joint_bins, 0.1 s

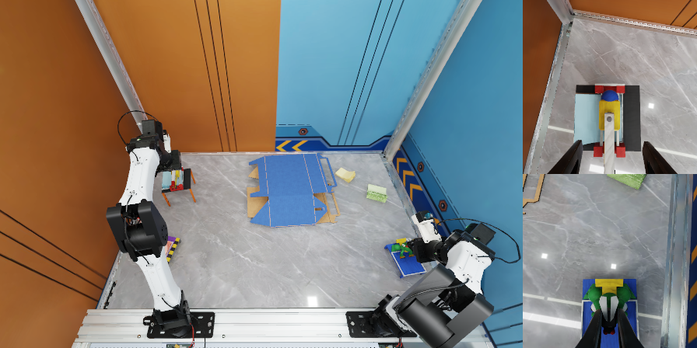R joints -53 69 45 -47 -31 -57, 215 -447 101, 57 10 -82, 16 -99 0, 17. L joints 11 114 115 -60 1 1, 486 398 203, 49 8 -87, 16 -99 0, 55. Camera -135 49 875, 65 1 -76, 0 -100 -1

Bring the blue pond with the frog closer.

128 129 129 127 127 128 0 128 128 128 128 128 128 152
